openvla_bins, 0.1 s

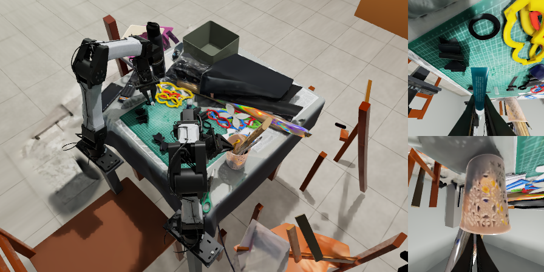R 96 41 1110, 87 18 46, -16 -78 60, 6. L -226 -152 1303, 14 83 54, 92 -31 24, 17. Camera 1060, 0 -59 -81

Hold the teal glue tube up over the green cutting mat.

128 129 129 130 128 129 7 128 128 128 128 128 128 39
